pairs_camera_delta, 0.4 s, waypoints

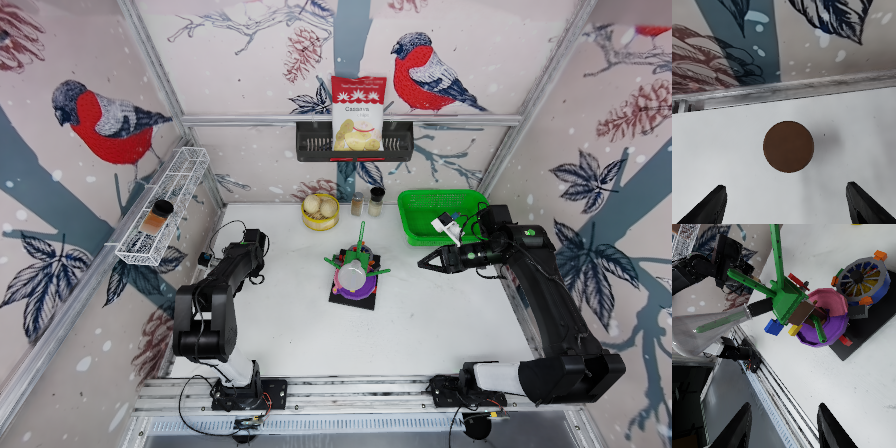R 232 102 699, -82 25 51, 55 8 83, 46. L -364 182 873, -72 39 58, 11 -76 64, 80. Camera 901, 1 -65 -76

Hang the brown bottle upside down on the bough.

R: position x=+0 y=+0 z=+0 grip=-1 | L: position x=-40 y=+20 z=+33 rotation rx=+0.2 ry=+0.8 rz=+0.0 grip=-1
